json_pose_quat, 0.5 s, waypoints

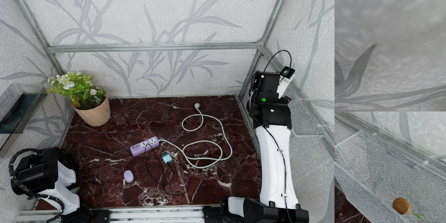R 300 -449 436, 58 -71 -39, -77 -64 3, 55. L 249 530 132, 41 91 -7, 0 8 100, 60. Camera -151 -55 896, 65 0 -76, -2 -100 -1
{"right": {"position": [0.300, -0.449, 0.436], "rotation": [0.243, 0.759, -0.346, 0.495], "gripper": 0.055}, "left": {"position": [0.249, 0.530, 0.132], "rotation": [0.151, 0.142, 0.718, 0.665], "gripper": 0.060}}

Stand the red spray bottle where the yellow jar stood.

{"right": {"position": [0.300, -0.449, 0.435]}, "left": {"position": [0.247, 0.528, 0.127], "rotation": [0.145, 0.153, 0.721, 0.660], "gripper": 0.027}}
